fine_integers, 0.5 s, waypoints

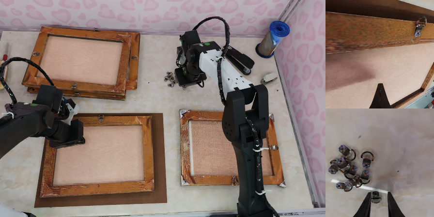R 503 -175 18, 17 2 -99, 26 -96 2, 26. L 272 187 38, 2 -43 -90, 7 -90 43, 0. Camera -8 11 863, 43 -10 -90, -4 -100 9
50338,-17476,1808,-31009,-4157,-2642,2620,27194,18704,3750,26935,975,7,0

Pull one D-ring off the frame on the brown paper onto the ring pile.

47263,-15446,8220,-30021,-5513,-3814,2680,25153,19768,2161,27639,1333,-903,0
